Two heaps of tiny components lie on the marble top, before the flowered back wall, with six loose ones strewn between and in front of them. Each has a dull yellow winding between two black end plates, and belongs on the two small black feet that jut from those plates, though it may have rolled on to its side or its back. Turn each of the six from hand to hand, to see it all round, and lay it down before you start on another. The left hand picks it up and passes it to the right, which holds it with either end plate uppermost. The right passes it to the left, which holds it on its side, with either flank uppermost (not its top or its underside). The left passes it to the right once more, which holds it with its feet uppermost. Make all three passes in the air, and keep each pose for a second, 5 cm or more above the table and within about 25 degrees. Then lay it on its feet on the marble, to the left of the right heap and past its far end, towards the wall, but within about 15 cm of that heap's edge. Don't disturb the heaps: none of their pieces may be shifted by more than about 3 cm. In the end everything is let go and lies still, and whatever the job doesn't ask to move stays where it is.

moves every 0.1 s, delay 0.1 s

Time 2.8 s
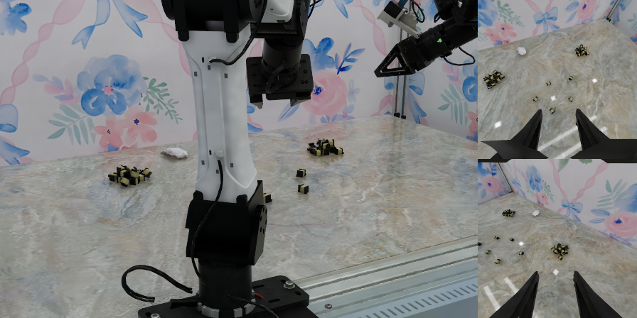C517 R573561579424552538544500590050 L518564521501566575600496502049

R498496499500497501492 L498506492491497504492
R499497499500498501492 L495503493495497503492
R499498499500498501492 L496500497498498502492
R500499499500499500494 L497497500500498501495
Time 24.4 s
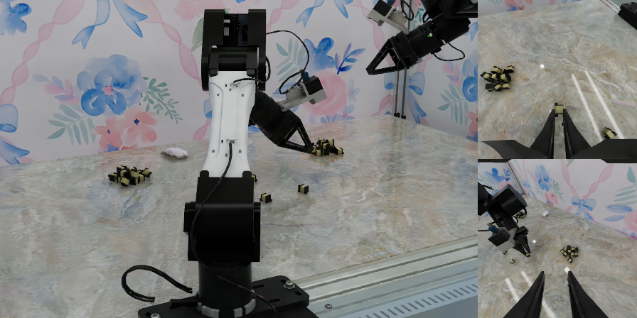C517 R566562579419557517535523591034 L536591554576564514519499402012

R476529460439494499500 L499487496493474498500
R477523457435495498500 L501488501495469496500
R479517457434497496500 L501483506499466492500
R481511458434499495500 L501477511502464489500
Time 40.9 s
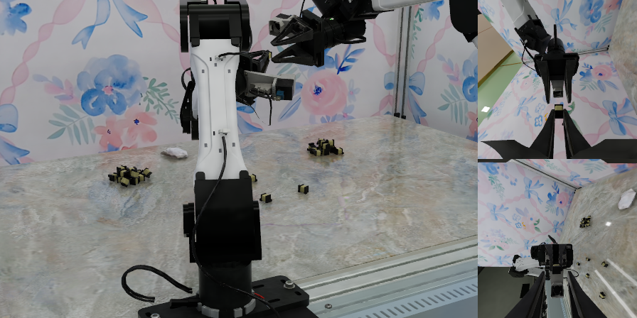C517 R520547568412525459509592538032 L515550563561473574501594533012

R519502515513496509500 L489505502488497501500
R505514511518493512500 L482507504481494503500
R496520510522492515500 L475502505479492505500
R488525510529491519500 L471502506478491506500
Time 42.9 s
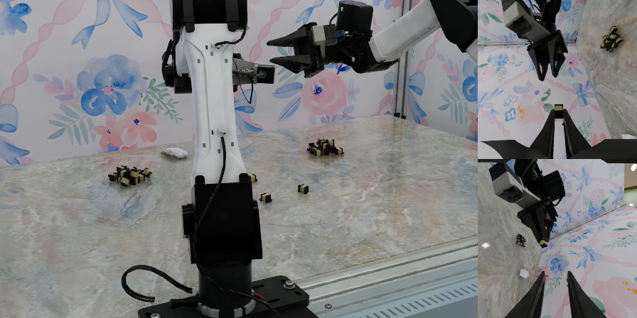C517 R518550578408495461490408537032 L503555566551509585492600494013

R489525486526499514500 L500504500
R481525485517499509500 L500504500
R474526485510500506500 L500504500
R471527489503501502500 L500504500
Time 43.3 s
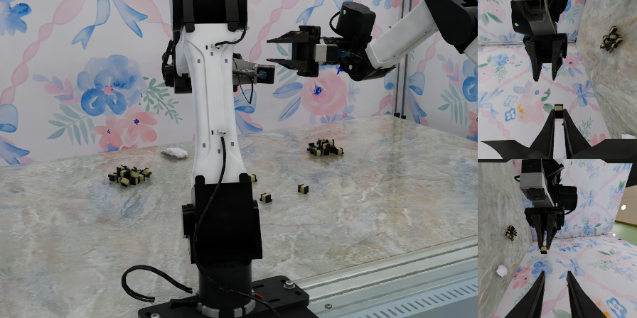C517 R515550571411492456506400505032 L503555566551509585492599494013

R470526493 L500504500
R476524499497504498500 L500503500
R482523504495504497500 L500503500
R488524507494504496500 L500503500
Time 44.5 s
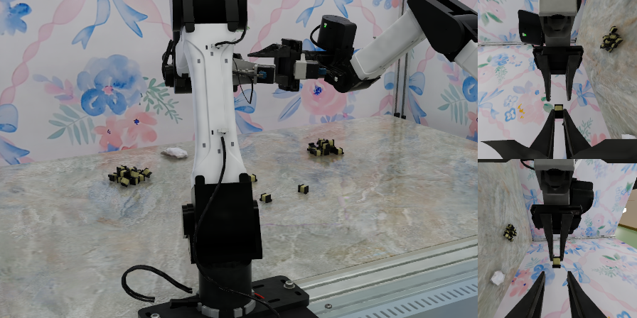C517 R507556569410492458507400505032 L503555566551509585492599494013

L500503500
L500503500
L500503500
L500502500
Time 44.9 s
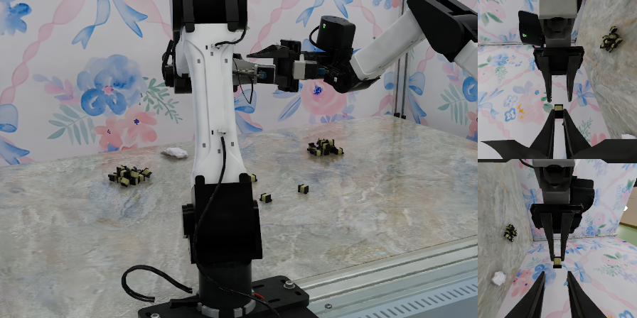C517 R506556569409492458506400507032 L503555566551510585492599493013

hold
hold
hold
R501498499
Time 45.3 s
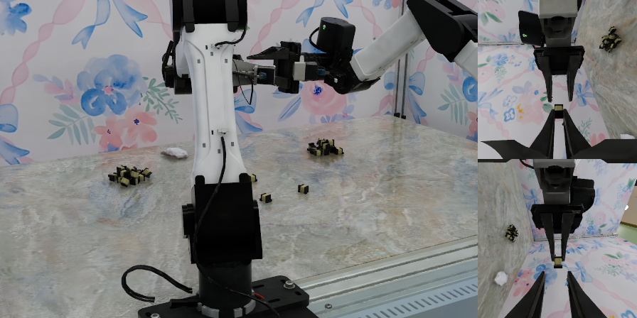C517 R506557569409492458505400507032 L503555566551510585492599493013

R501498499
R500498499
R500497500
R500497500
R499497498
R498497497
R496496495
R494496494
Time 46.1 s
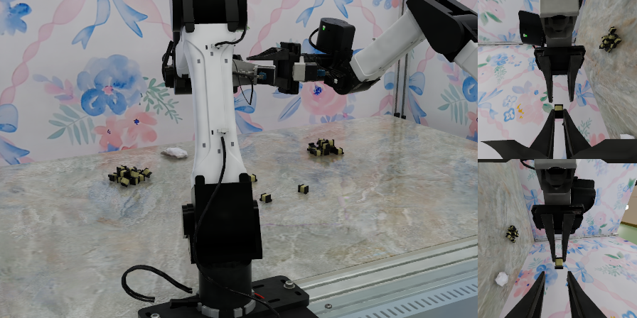C517 R506557569409492458505400508032 L503555566551510585492599493013

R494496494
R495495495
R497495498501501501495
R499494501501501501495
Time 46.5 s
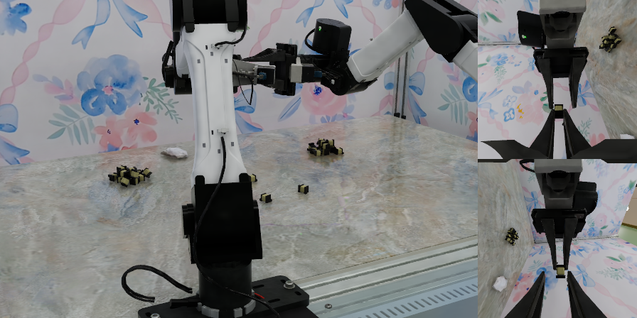C517 R504558566410493457505400508031 L503555566551510585493599493013

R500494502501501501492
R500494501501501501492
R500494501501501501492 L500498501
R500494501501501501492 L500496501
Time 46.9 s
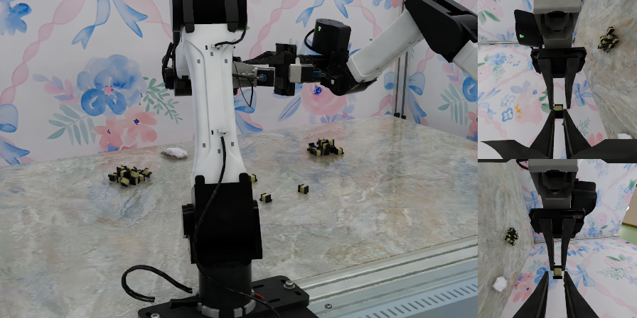C517 R504558567410492458505400508020 L503557566551511585493599492013

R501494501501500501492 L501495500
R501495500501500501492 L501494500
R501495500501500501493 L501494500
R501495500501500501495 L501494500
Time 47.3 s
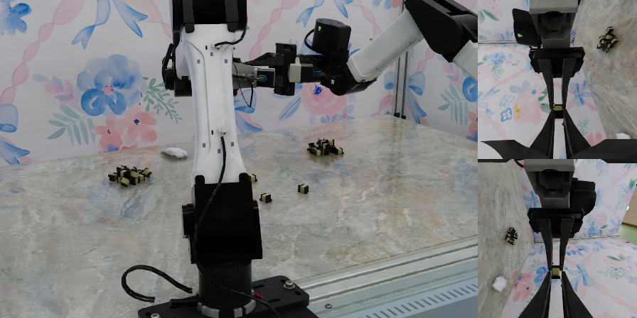C517 R504558567410492458505400508015 L503557566551511585493599491013

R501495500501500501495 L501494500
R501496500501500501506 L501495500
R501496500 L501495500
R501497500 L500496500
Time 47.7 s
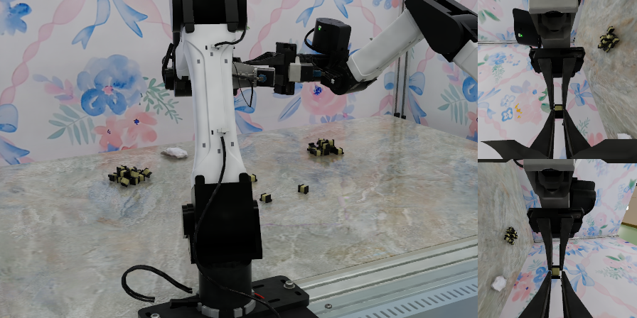C517 R504557567410492458505400507015 L503557566551510585493599492012

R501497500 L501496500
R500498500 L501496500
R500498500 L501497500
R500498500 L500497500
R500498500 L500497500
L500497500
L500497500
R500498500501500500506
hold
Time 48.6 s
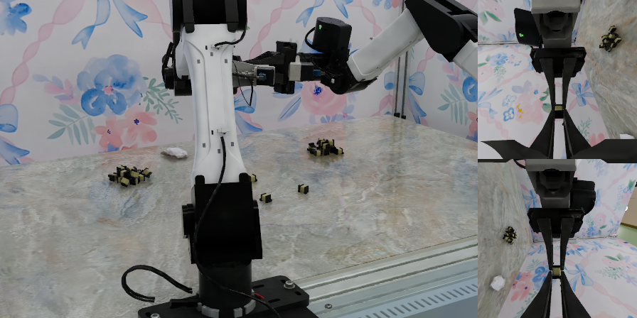C517 R504557567410492458506400507013 L503556566551510585493599493013

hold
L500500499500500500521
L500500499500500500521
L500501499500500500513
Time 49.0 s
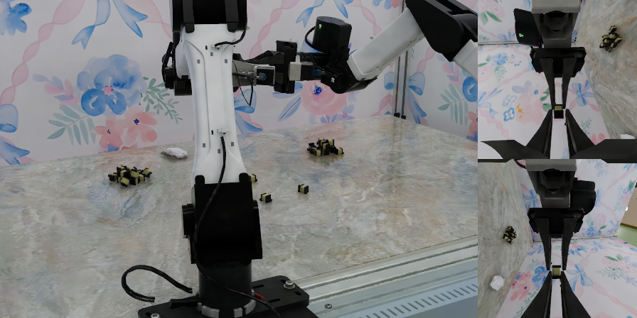C517 R504556567409492458506400506012 L503556566551510585493600493033

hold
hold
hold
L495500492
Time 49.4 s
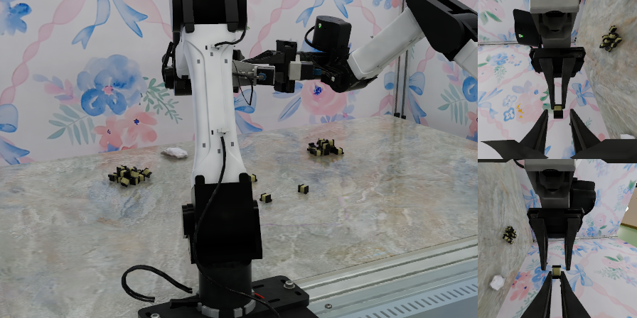C517 R504556567409492458506400506012 L503555566551509585493600493033

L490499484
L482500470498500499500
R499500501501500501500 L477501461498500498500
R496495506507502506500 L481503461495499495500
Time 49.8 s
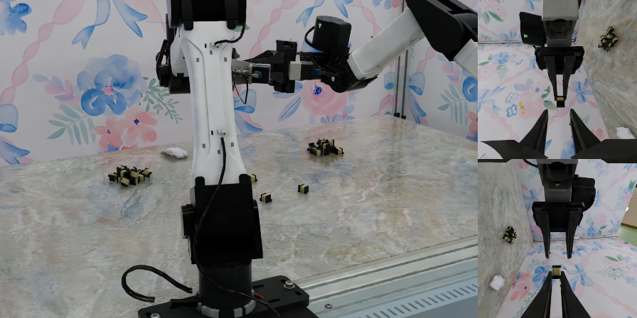C517 R504556567410492458506400506012 L498554559550510586493599492033

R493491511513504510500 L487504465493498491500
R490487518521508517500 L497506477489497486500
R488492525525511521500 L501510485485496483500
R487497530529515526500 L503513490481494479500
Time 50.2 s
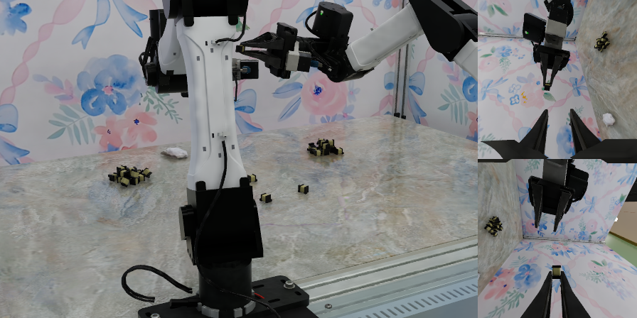C517 R502544569410486458522404485012 L495551550548510587502599487033

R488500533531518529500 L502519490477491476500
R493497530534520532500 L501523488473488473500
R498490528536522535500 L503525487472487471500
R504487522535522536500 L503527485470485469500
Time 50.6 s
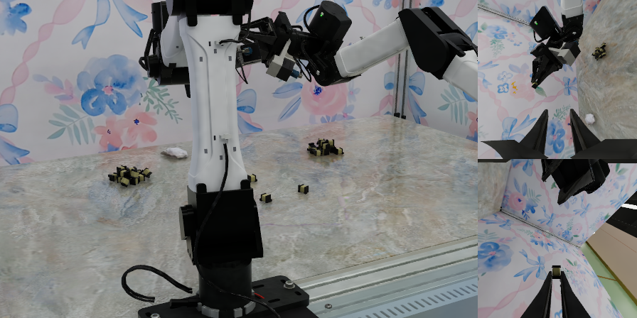C517 R499538575412473462545427449012 L495551547543516589526592471033

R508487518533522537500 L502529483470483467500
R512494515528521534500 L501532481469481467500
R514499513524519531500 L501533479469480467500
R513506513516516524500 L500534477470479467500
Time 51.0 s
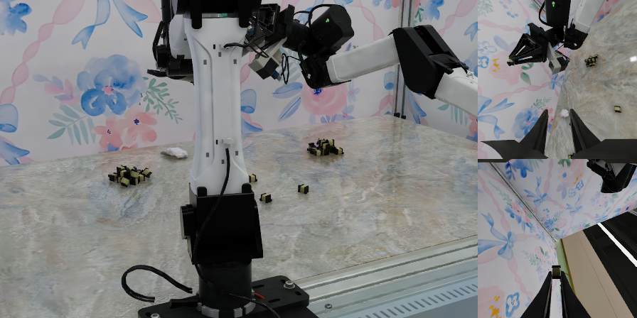C517 R502528576419456462553468422013 L496554541536527590556571457033

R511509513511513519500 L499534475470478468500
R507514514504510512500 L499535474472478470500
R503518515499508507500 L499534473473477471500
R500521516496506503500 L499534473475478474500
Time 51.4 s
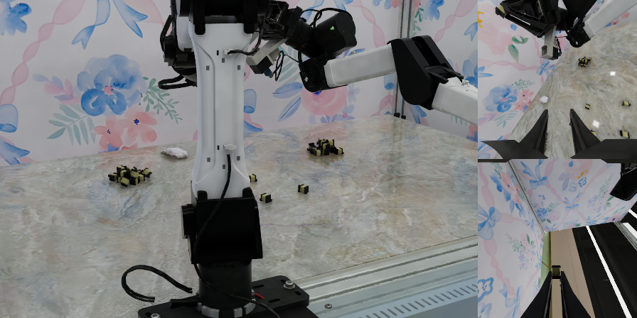C517 R505524576423449461551488415013 L496558534527538588581541457033

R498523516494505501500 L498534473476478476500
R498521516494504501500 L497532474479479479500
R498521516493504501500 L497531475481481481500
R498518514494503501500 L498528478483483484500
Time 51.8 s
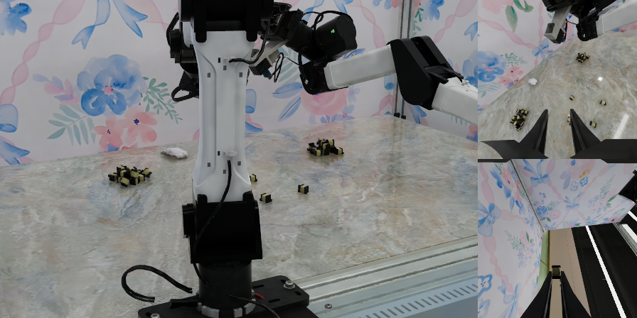C517 R505526576424448463550489414013 L496562528521547586593518468033

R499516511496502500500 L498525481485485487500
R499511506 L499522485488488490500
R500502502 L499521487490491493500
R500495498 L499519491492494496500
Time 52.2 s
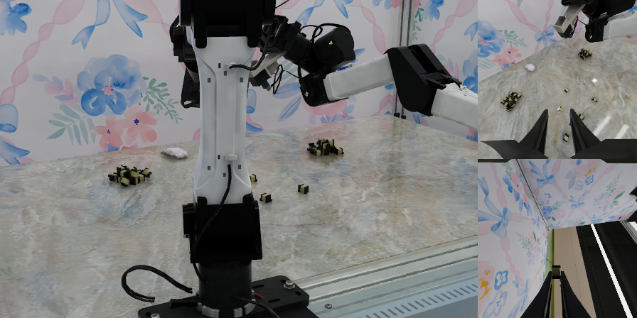C517 R505532580422446468547484413013 L495565523515554583598502480033

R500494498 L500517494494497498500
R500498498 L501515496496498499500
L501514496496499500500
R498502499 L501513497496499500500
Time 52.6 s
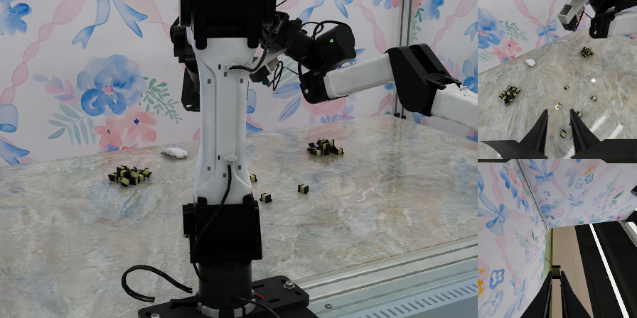C517 R505530580423445467547486413013 L495567522514555582599500483033

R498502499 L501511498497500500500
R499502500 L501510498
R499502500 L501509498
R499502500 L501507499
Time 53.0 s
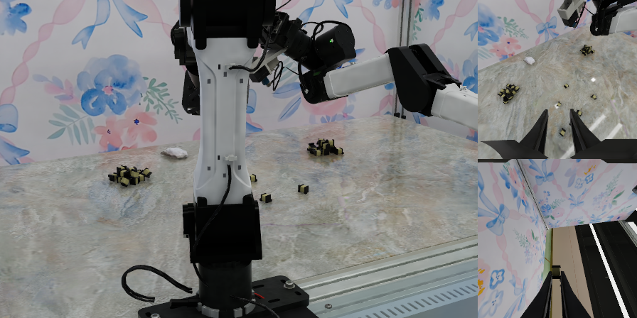C517 R505530580423445467547486413013 L495568521514557581599500483033

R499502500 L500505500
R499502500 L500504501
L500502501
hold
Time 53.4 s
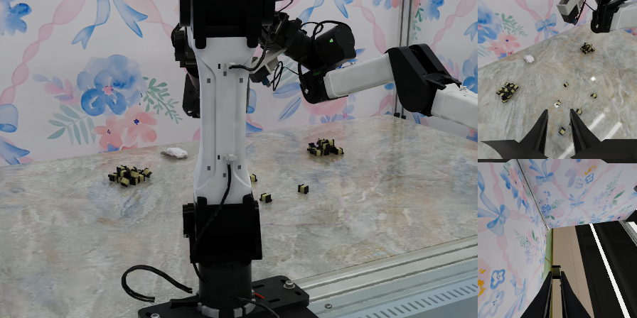C517 R505530580423445467547486413013 L495570521514558580599499483033

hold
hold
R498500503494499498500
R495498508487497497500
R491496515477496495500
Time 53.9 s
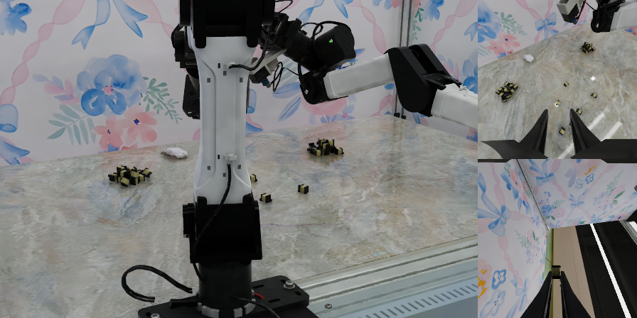C517 R504532581422446468548481414013 L495570521514558580599499483033

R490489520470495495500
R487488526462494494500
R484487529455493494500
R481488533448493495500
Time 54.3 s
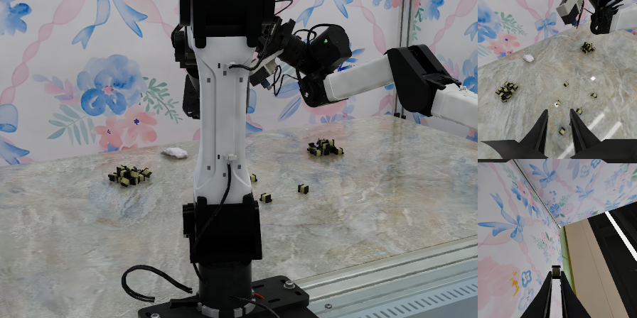C517 R501534588418445483548451427013 L495570521514558580599499483033

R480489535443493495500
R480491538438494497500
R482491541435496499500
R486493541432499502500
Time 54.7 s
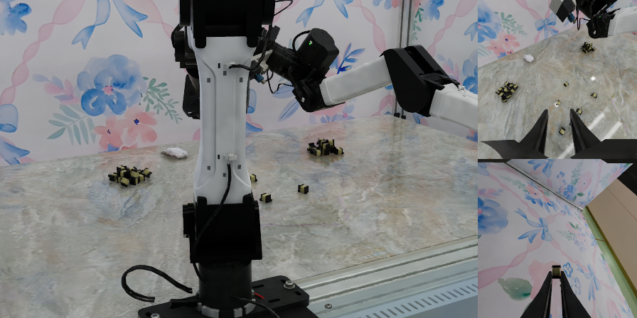C517 R493543600413451511544415471013 L495570521514558580599499483033

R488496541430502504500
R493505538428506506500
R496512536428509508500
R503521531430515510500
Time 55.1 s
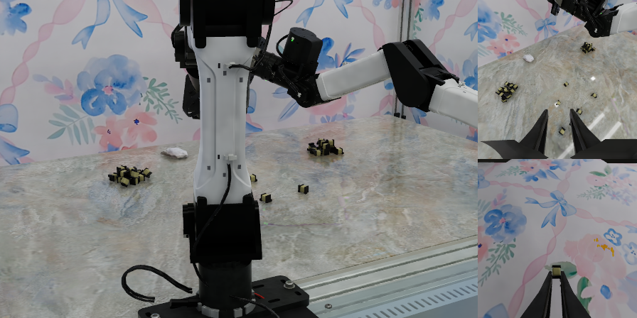C517 R489554612414474544542415531013 L495570521514558580599499483033

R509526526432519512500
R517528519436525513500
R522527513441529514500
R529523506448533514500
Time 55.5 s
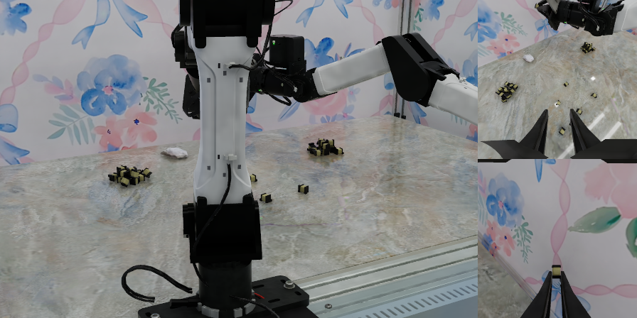C517 R491571618426506567554446564013 L495570521514558580599499483033

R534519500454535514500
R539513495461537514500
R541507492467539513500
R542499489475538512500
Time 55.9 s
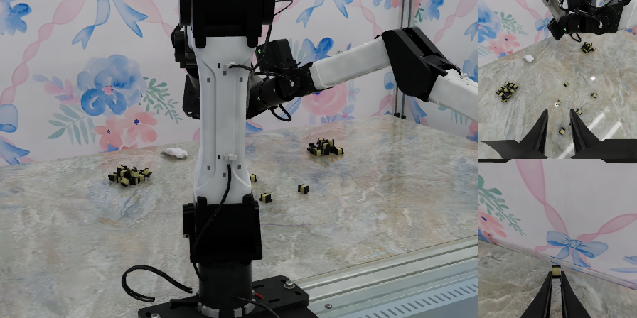C517 R502590618456542579581482555013 L495570521514558580599499483033

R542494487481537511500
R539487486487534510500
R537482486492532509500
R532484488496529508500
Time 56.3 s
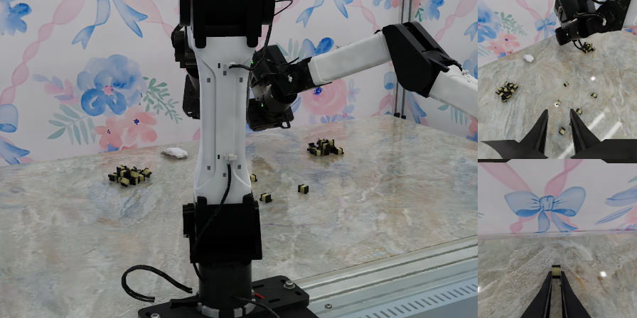C517 R514599613483558580596491528013 L495570521514558580599499483033

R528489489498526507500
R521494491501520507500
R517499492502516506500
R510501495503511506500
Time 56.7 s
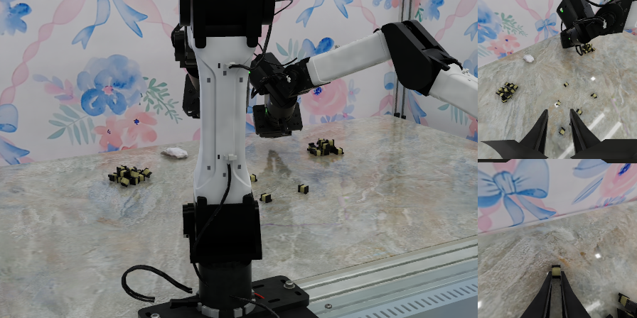C517 R523606610500562578599491507013 L495569521514558581599499483033

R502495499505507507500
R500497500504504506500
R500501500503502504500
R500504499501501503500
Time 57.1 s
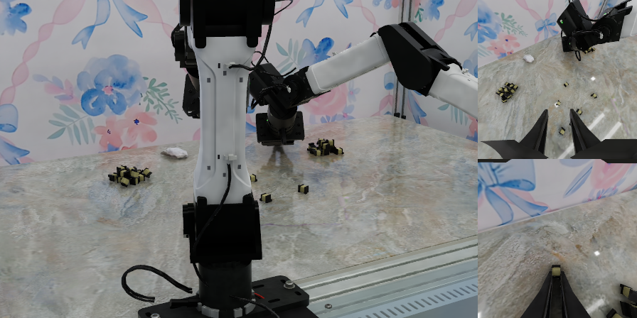C517 R523606610502558581600495501012 L495569521514558581599499483033

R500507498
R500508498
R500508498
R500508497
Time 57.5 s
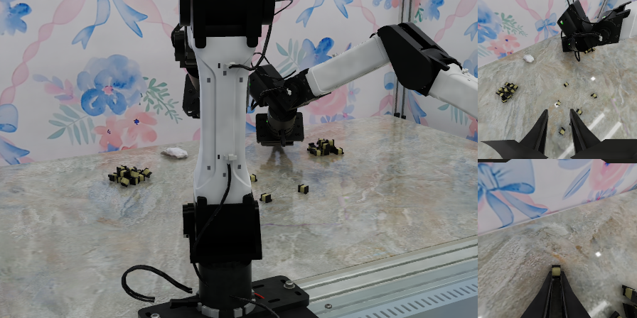C517 R523606610502557582600496501012 L495569521514558581599499483033

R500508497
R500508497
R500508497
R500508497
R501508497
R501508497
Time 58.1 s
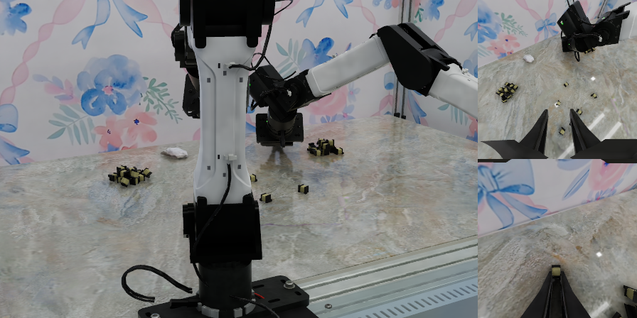C517 R523606610502556583600498500012 L495569521514558581599499483033

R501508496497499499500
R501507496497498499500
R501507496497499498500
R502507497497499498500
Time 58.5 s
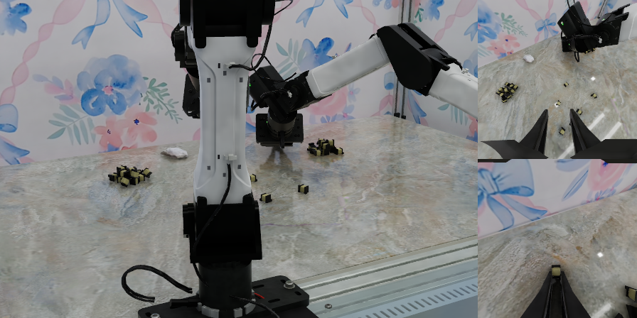C517 R523606610501555583600499499012 L495569521514558581599499483033

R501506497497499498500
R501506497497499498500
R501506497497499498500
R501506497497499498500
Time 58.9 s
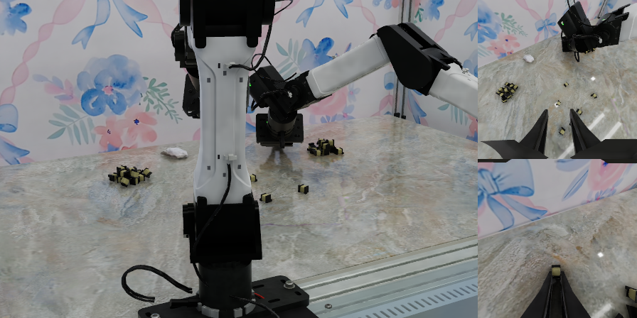C517 R523606610501556583600499500012 L495569521514558581599499483033

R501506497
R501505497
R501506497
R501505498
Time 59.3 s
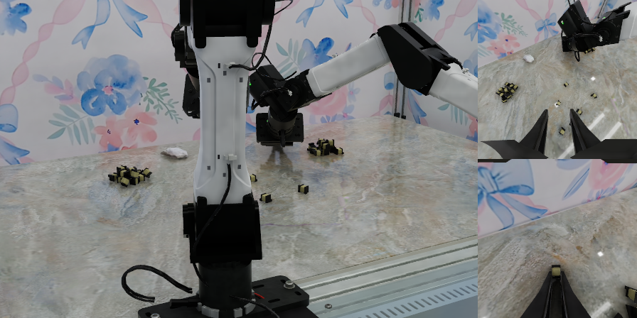C517 R523606610501557582600498500013 L495569521514558581599499483033

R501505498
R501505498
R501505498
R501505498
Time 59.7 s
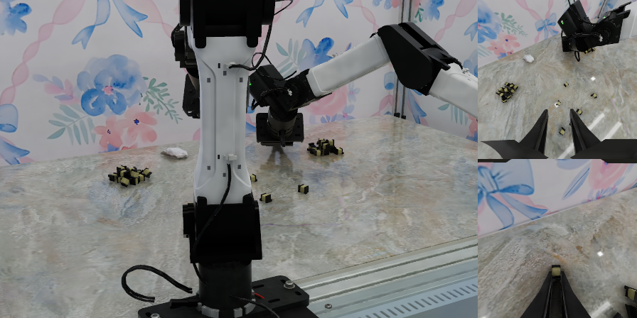C517 R523606610501557582600498500013 L495569521514558581599499483033

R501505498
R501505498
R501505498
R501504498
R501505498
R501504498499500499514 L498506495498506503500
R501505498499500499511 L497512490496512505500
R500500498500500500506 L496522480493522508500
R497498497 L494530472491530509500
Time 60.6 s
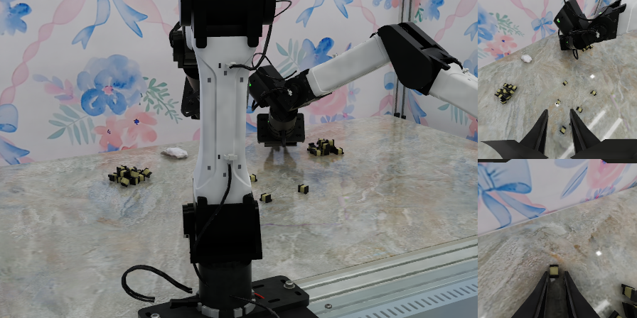C517 R524606610502557582600497499024 L494571519519560578597502475033

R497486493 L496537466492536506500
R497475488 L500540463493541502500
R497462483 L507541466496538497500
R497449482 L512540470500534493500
